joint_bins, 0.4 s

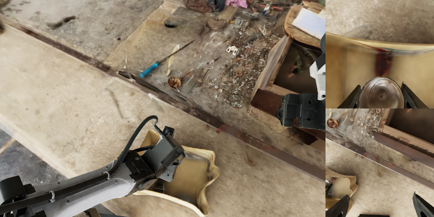R joints -13 78 100 -85 -7 -11, 278 -262 318, 47 2 -88, 0 -100 -2, 92. L joints -45 77 34 -22 -12 -28, 227 48 54, 45 -15 -88, -25 -97 3, 58. Camera 9 2 729, 53 9 -85, 12 -99 -3

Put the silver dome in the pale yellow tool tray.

128 128 128 128 128 128 255 128 132 124 136 128 128 194
